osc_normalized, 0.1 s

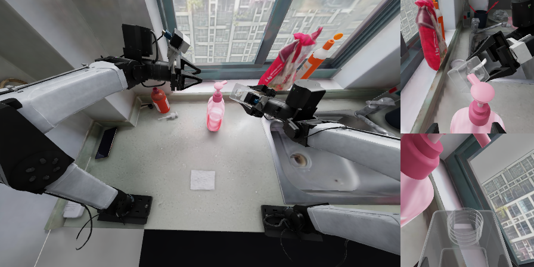R 415 -139 144, 70 66 -28, 60 -34 72, 62. L 413 46 232, 17 -95 -25, -99 -17 -1, 45. Camera 52 5 519, 44 6 -89, 7 -100 -3

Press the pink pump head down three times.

[0.023, 0.032, 0.005, -0.001, -0.009, -0.015, -0.09, -0.003, -0.034, 0.048, 0.065, 0.005, 0.020, 0.62]
